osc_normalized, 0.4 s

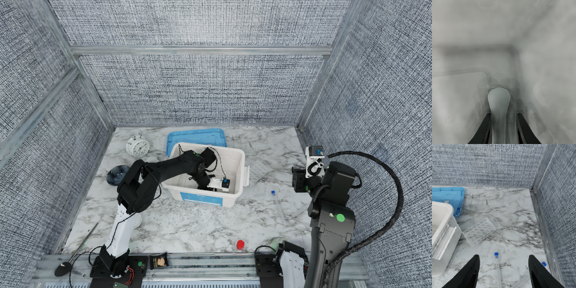R 232 -347 308, 87 -4 -50, -2 -100 5, 54. L 271 -48 28, -29 -43 -85, -94 29 18, 30. Camera -131 -53 877, 64 -1 -77, -1 -100 0

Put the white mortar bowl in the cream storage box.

[0.000, 0.000, 0.000, 0.000, 0.000, 0.000, -0.17, 0.100, 0.100, 0.513, 0.043, -0.057, 0.120, 0.26]
